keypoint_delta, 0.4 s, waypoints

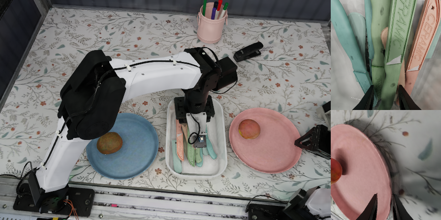R 386 672 277, -41 86 32, 86 47 -17, 24. L 76 667 345, 0 100 -3, -100 0 -8, 37. Camera 703, 0 87 50, 100 0 0

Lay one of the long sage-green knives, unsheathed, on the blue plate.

R503493496496499498504503497 L499499502535501501461501495
